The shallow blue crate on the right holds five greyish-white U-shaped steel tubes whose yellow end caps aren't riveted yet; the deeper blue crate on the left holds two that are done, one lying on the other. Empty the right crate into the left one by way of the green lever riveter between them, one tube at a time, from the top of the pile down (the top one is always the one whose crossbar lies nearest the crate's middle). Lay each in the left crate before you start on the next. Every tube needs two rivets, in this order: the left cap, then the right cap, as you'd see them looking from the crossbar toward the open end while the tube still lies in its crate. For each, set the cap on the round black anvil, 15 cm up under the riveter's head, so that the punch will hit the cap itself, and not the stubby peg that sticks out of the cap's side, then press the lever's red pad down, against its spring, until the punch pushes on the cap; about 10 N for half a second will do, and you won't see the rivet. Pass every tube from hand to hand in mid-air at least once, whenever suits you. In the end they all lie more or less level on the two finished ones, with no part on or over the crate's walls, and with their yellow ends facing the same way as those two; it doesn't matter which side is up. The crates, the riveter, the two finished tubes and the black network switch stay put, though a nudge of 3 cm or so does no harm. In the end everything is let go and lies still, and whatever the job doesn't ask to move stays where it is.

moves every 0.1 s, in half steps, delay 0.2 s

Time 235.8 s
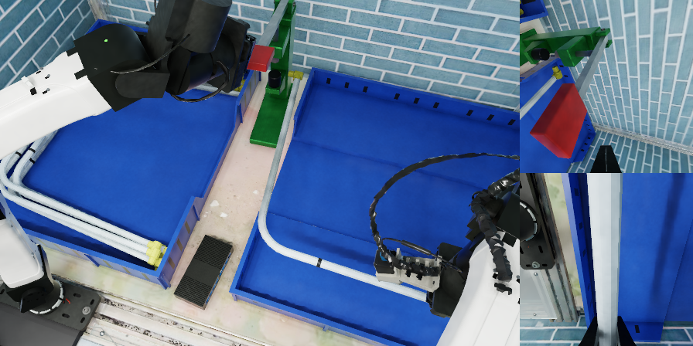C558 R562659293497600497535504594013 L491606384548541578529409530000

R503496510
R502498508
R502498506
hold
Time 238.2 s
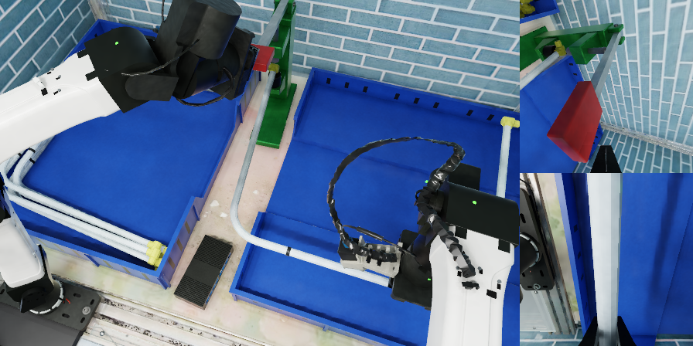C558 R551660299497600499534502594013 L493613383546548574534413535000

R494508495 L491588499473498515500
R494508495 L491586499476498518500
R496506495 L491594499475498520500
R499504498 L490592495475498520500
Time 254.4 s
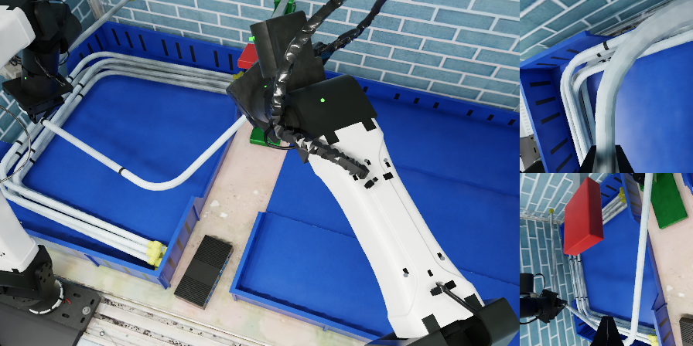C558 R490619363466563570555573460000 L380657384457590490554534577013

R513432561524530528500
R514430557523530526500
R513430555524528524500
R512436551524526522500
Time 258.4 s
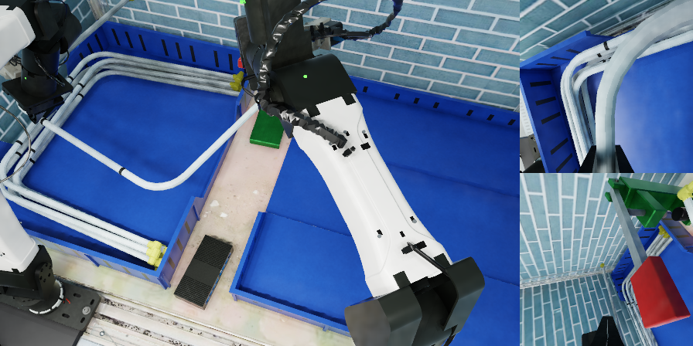C558 R492606383483542589515590460000 L380657384457590490554534577013

L487500506500502500490
L474502510500506500490
L452502515
L439504519
L448504521503504501490
L462504518
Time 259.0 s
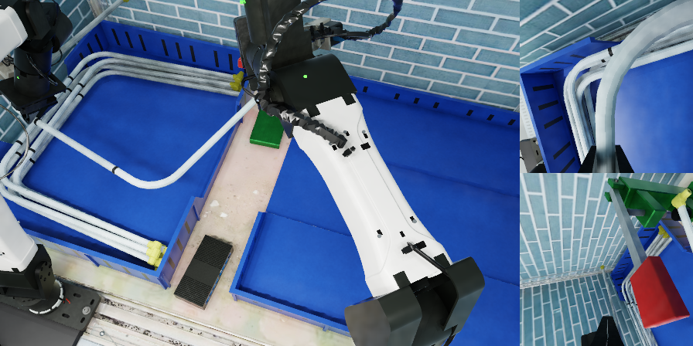C558 R492606383483542589515590460000 L375657384458590488554535577013

L480510517503504501490
L490516514503504501490
R500528500491500499500 L495518510
R497556499484500497500 L495518506501504502490
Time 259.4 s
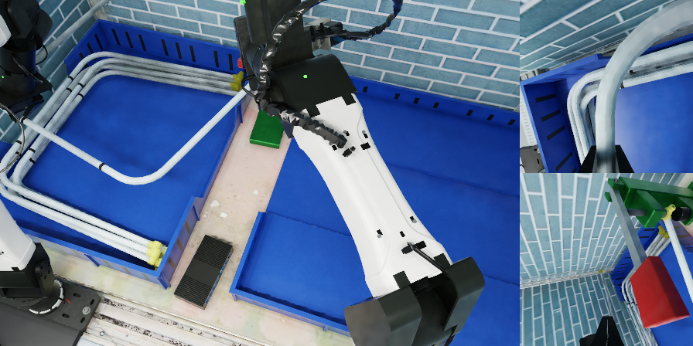C558 R492606383483542589515590460000 L369658385459590489553534578013

R497580499478500496500 L498510507
R497590497474502496500 L499504509
R499592496472502496500 L497498511
R501584497472502496500 L497496509
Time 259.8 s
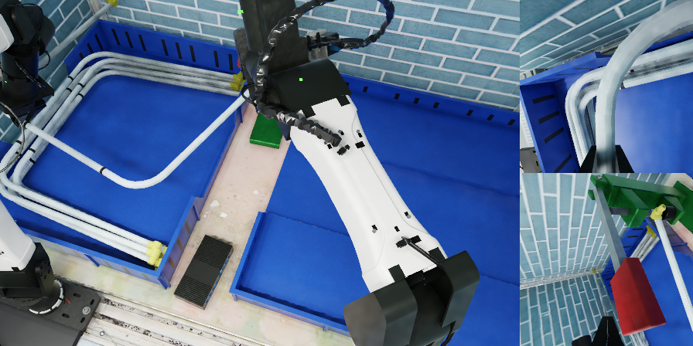C558 R492615383483549585518587453000 L369661385459590488553535577013

R500588494471502494500 L499496509
R502578493474502496500 L498496507
R506574492474502496500 L497496505
R505566490475502495500 L497496505
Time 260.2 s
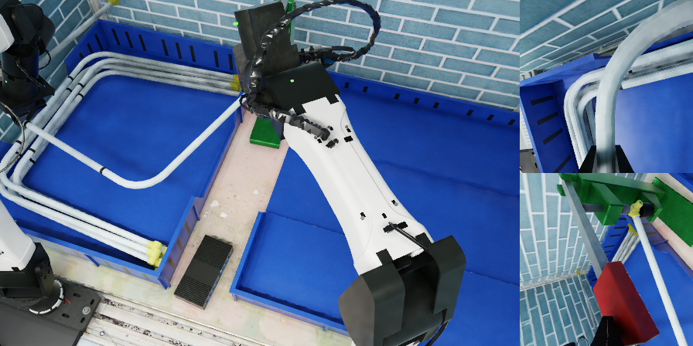C558 R491624384484557581519582446000 L369661385459590489553534577013

R506564492478502496500 L499496503
R505560490478500496500
R506556492480502496500
R505554490480500496500
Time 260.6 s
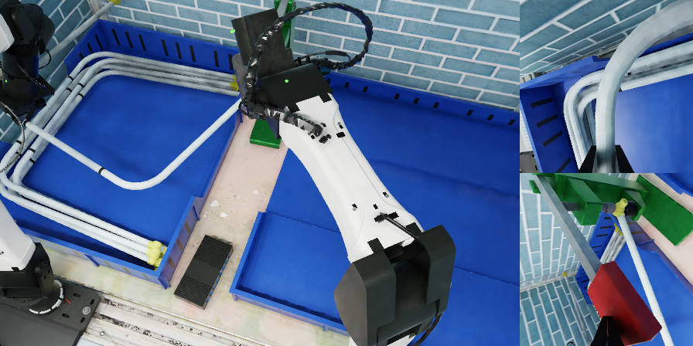C558 R491630383486563577520578440000 L369661386458590489554534577013

R505552490480502498500
R507550489480502498500
R505550488480502498500
R505546488482500497500
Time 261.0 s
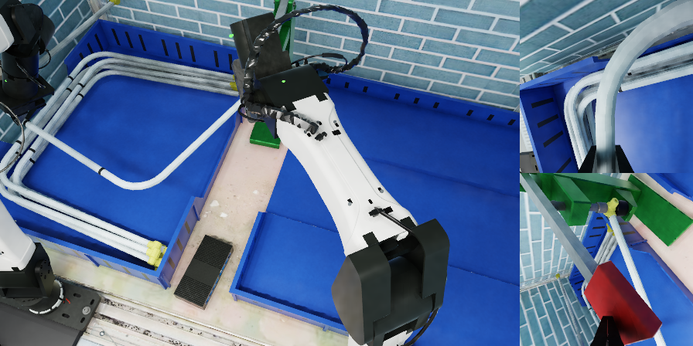C558 R491634383486565574521575438000 L369661386458590489554534577013

R507542487482500497500
R507536487485500498500
R507534489485502498500
R507534489484502497500
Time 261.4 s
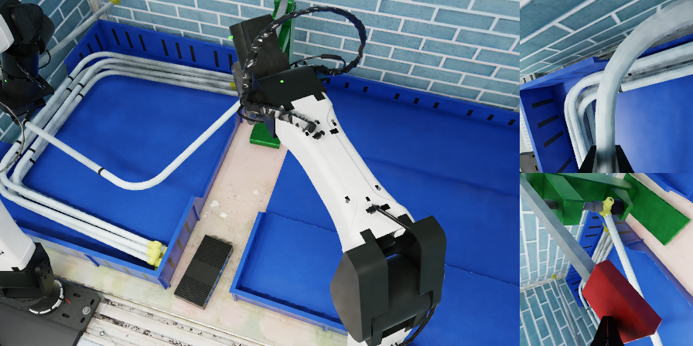C558 R491635383486567573521574436000 L369660386458590489554534577013

R507534489486502496500
R507528489487502498500
R508520491491502499500
R506520492491502499500
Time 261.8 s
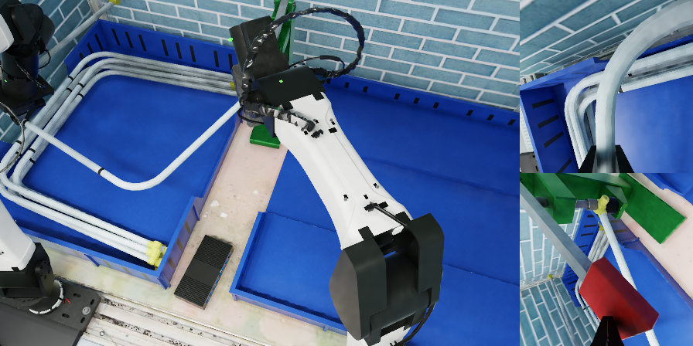C558 R491637383486569571521572434000 L368660386457590489554535577013

R506520492491500497500
R506520492491500497500
R505540496481500493500
R504556501475500493500
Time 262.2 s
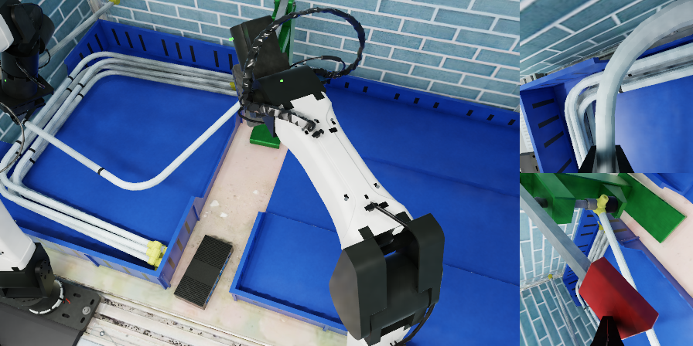C558 R491637383485569571521572434000 L368660386457590490554534577013

R503568503472500492500
R503570501474500491500
R503580501474502491500
R503590501472502490500
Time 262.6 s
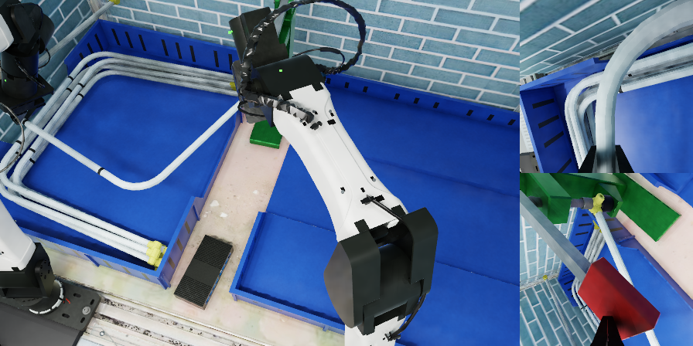C558 R490637383486573567521569430000 L368660386457590490554534577013

R503596503470500491500
R503600503470500491500
R504606501467500489500
R506612498467500487500
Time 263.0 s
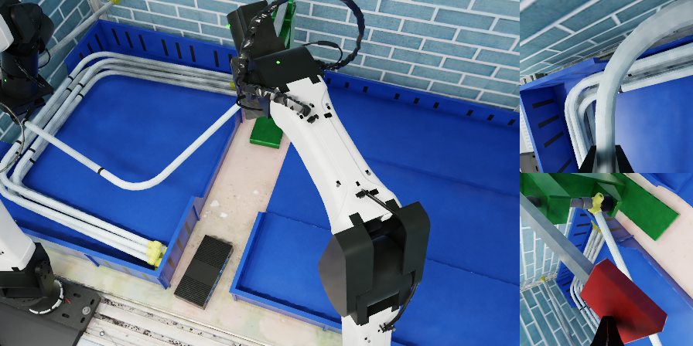C558 R490637384486574566521567429000 L368660386457590490554534577013

R506618498465500488500
R507622496465500488500
R508622493465500488500
R508622491467500487500
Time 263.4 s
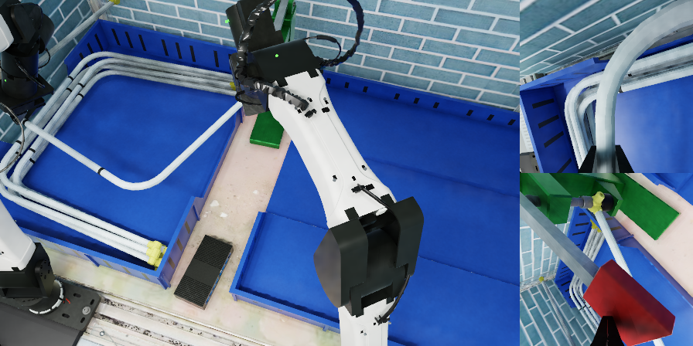C558 R490637385486575564521566428000 L368660386457590490554534577013

R508622491467500487500
R508622491467502487500
R508622491467502487500
R508622491467500487500
R508622491469500487500
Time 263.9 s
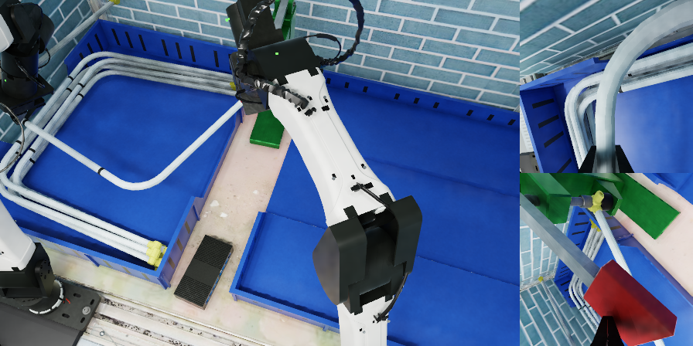C558 R489637386486576564521565427000 L368660386457590490554534577013

R508622491469500487500
R510610491471502488500
R510596491477502488500
R510566486489502491500
R513538481500502494500
R513508481509502495500
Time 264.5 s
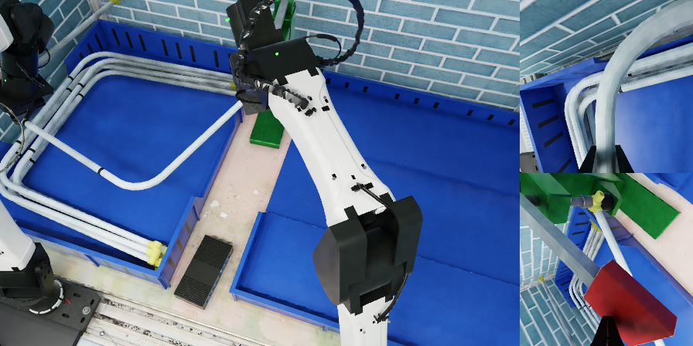C558 R489637386485576564521565427000 L368660386457590490554534577013

R514484479513502496500
R514462479518502497500
R513432481527502498500
R510404486536502501500
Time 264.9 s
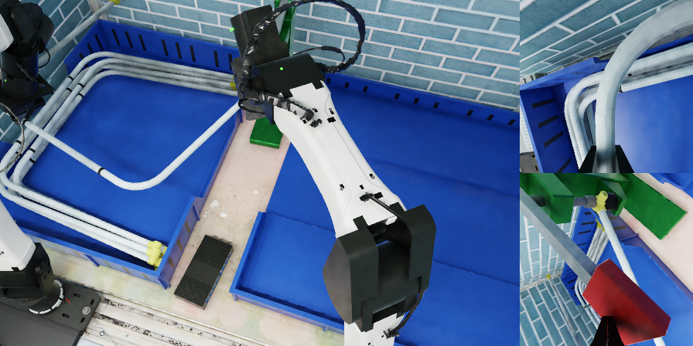C558 R490637384484571568520570431000 L368660386458590490554534577013

R506380494545502503500
R503354489554502506500 L498490501
R500338481559502509500 L496476501
R500348479555502508500 L494472500
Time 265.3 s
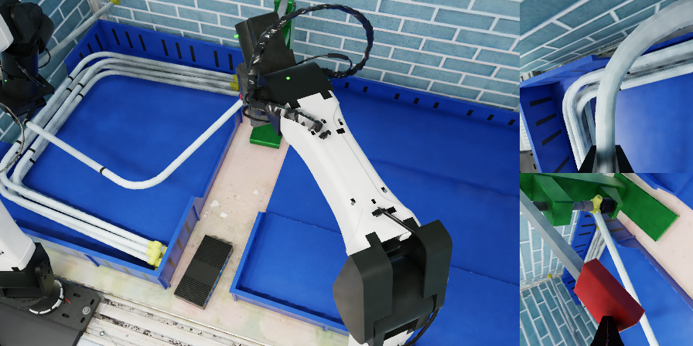C558 R492634380485569571520572434000 L369660386459591490554533578013

R514360464550502507500 L491482490495502506490
R527380452546502506500 L490496480493502504490
R527398460540502506500 L489500478493504504490
R537392465542502508540 L486500481494508502490
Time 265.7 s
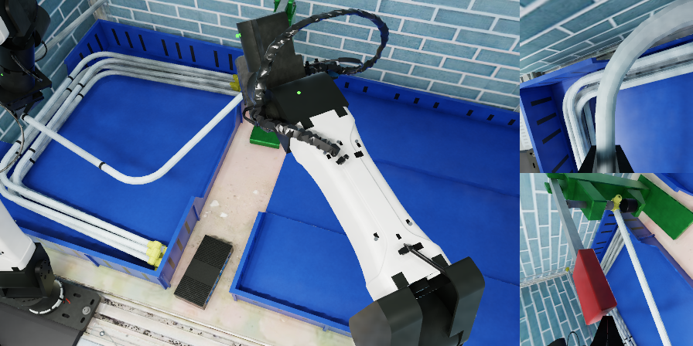C558 R493624375484560578518580443000 L369657387460591492554531578013

R550392465545502509540 L483502485494514500490
R553406462540502508540 L481506491494516500490
R559404461541500510540 L479508500494524502490
R555404462541498510540 L480508509494528502490
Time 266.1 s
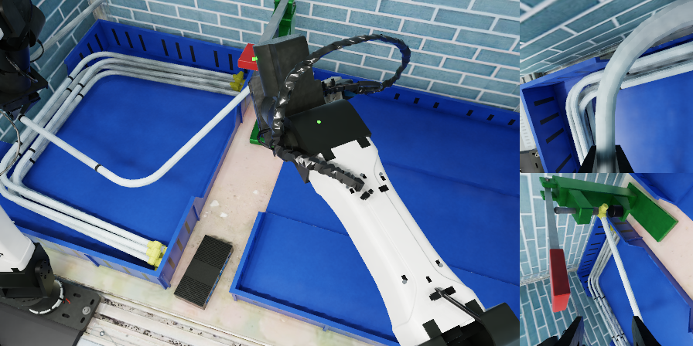C558 R500625366485560579519580443043 L368656385460592493555530578013

R549412464540496508529 L479508513494528502490
R551414461540494508512 L477508520495532504490
R550416459540494506505 L477510526495534504490
R547418464540494506500 L479510527495534506490
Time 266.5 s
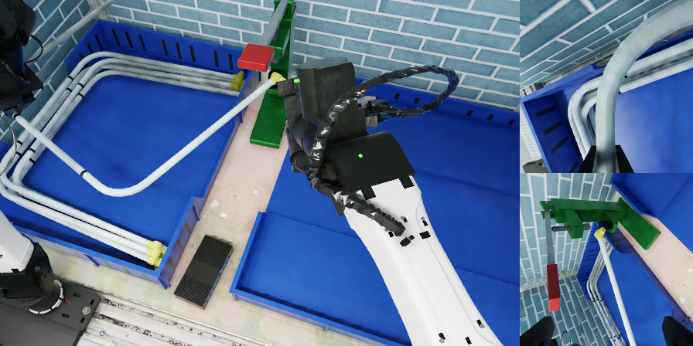C558 R510625358486559580517581443092 L367656387461592497563529572013

R547420462539492504500 L478514538494540506490
R548426460537492503500 L478516549494546506490
R537430465534492502500 L477520562494550506490
R523428474534490500500 L479524574494554506490
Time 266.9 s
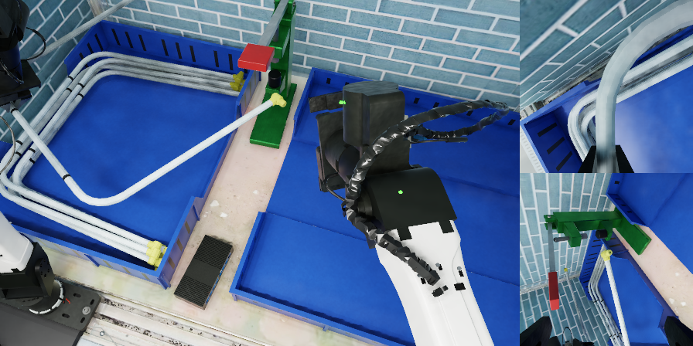C558 R521625350487556581513582445094 L365655392461592504573529561013

R503428489533490498500 L483530585496556508490
R496432499532490496500 L488534594496558508490
R493432504532492496500 L493536597495558506490
R495430506533494498500 L496534600495558506490
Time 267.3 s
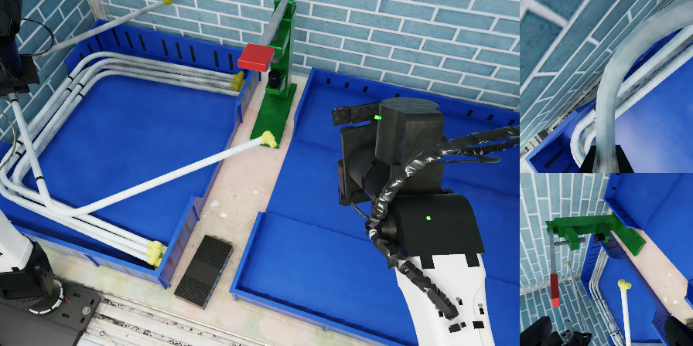C558 R526625345485556582512583446094 L363657400462592513586529543013

R498428507533496498500 L500536599497556505490
R498428507535496497500 L503536596497556505490
R499430509532498496500 L508538592497554505490
R500440513529498497500 L510540591497552505490
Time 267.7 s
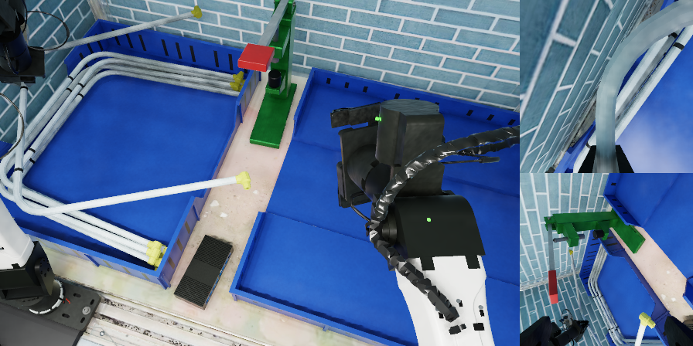C558 R525624345483555582514584447094 L365660413467592522594529519013

R499456517521500500500 L513542588497550505490
R499468517516500499500 L516544583497548505490
R500476515513500500500 L510538560497536505490
R499482511508500500500 L512536551497532505490
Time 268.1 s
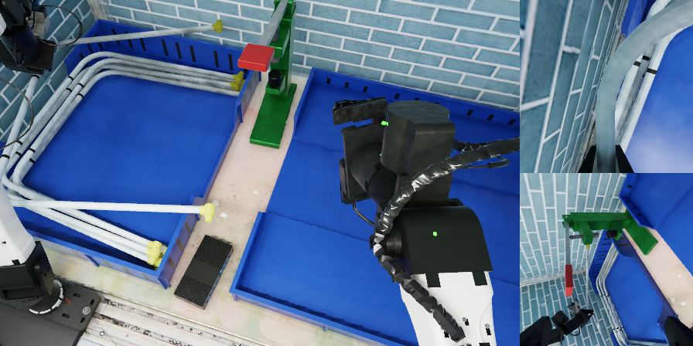C558 R525619345483548586515588455094 L367663425474592530596528497013

R500492506 L511534547497528505490
L509532548500526506490
L507536544500522506490
L509538537498520507490
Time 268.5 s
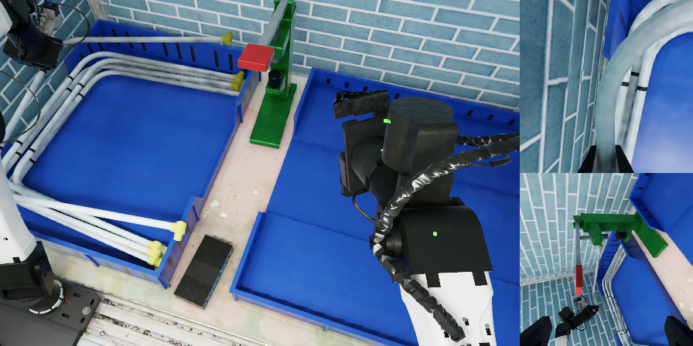C558 R525616346483543589515590459094 L369665432478592533595528484013

L509534537498518507490
L509532537500516506490
L507530529499512504490
L504530526500512506490
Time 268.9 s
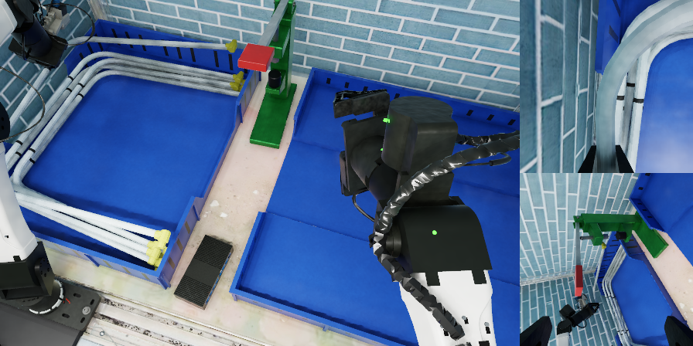C558 R525616346483543588515590459094 L370667435480592535593529477013

L505532528498512507490
L505534530498514507490
L505534528498512507490
L502532518497508505490
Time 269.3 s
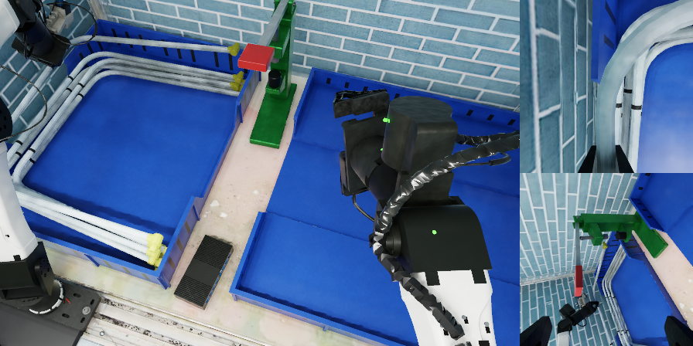C558 R525616346483543588515590459094 L371667437482591537592529474013

L500528515497506505490
L498526515498504507490
L498526515498504507490
L498526515498504507490
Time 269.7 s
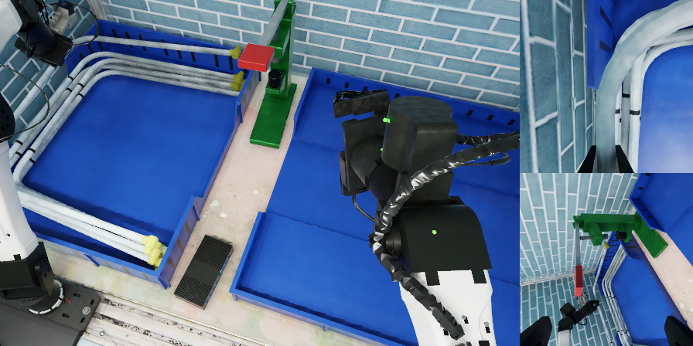C558 R525616346483543588515590459094 L372668438483591537591529471013

L497524511497504505490
L496516508
L495504504
L494496502
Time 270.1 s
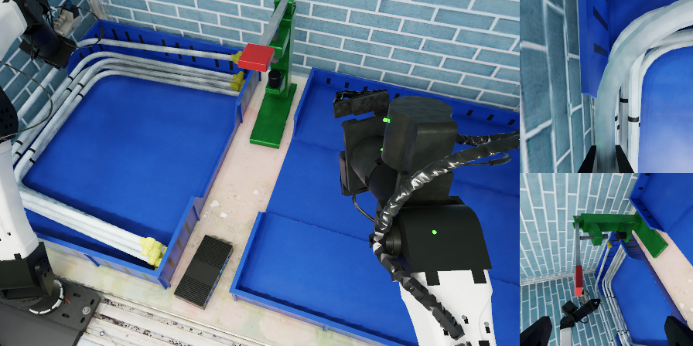C558 R525616346483543588515590459094 L373671440483592536591529469013

L496494501
L497496499
L497496499
hold
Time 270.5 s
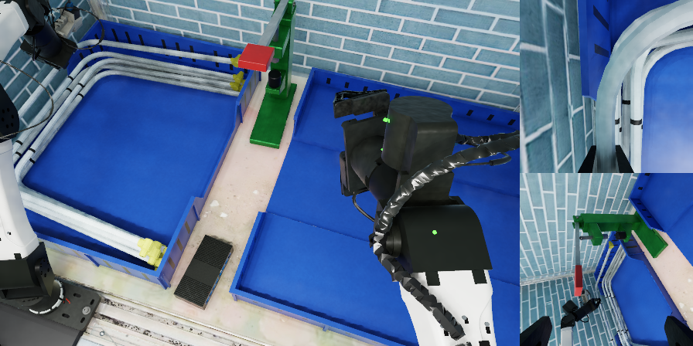C558 R525616346483544588515590459094 L372672440482591536590530469013

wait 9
L504512499501500502490
L506524500
L508544500500500506490
L513552500500500506490
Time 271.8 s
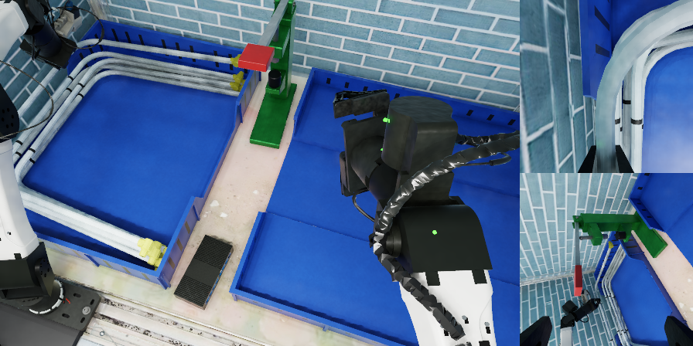C558 R525616346483544588515590459094 L372672441482591537590531469013

L514548504502500506490
L511530507506500505490
L506528506505498503490
L503528503
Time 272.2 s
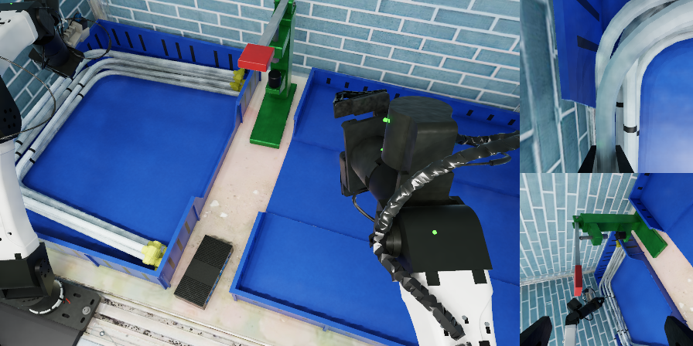C558 R525616346483544588515590459094 L374679440480591535589532467013

L504528501
L506528500
L506528500
L508528500
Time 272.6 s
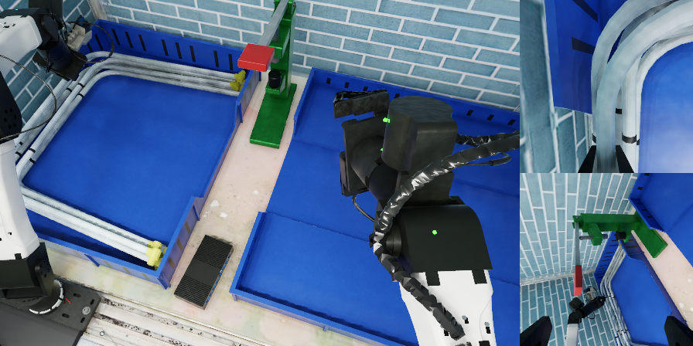C558 R525616346483544588515590459094 L374681441479591536589533468013

L508530498
L507534496
L505528496
L506522498
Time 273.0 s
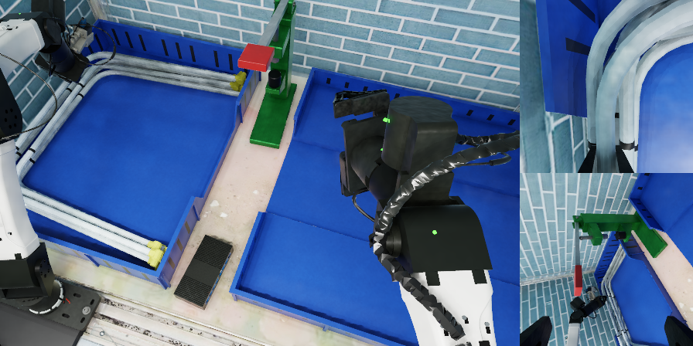C558 R525616346483544588515590459094 L374683441479591537589534468013

L506518498
L505520496
L505520496
L505520496
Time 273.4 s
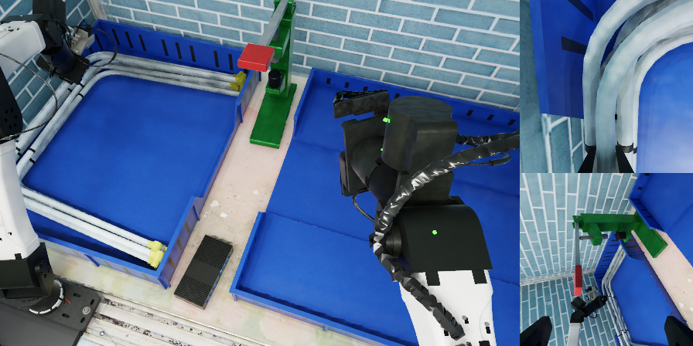C558 R525616346483544588515590459094 L374684441479590537589534468013

L503516497
L502512499
L499508503
L499504504
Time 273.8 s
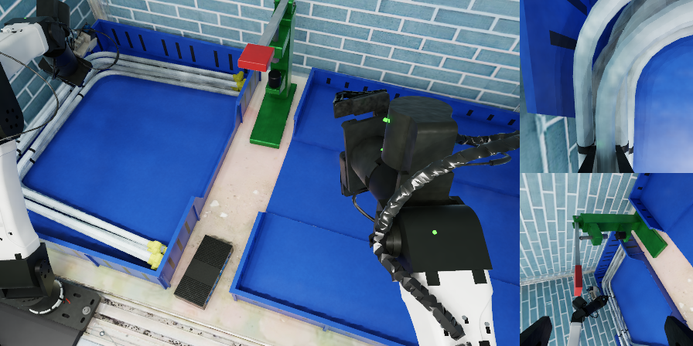C558 R525616346483544588515590459094 L375686440478591536588535468013

L499504504
L502504506
L503500501502500499514
L501496497500500500512
L501496497500500500511
L501498489
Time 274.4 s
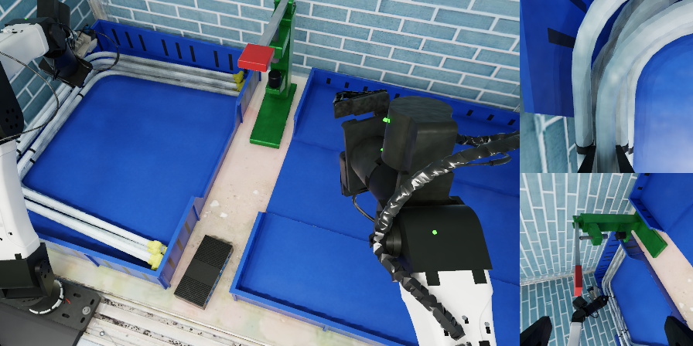C558 R525616346483544588515590459094 L375686440478590536588534469019

L505478482
L509458474494504502500
L515416462494504502500
L522376449495504504500
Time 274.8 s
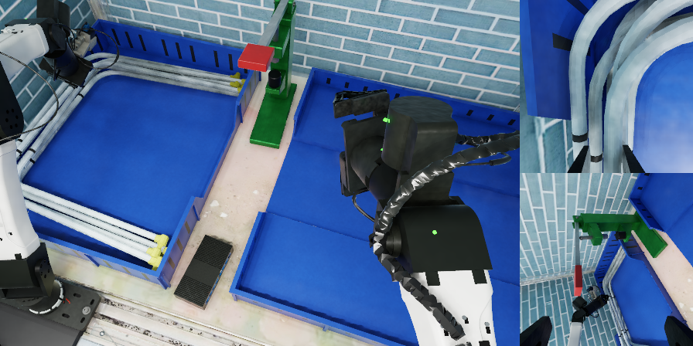C558 R525616346483544588515590459094 L375686440478590537589534470024

L524370455
L520382464504504505500
L521400460502502506540
L522414449495502506540
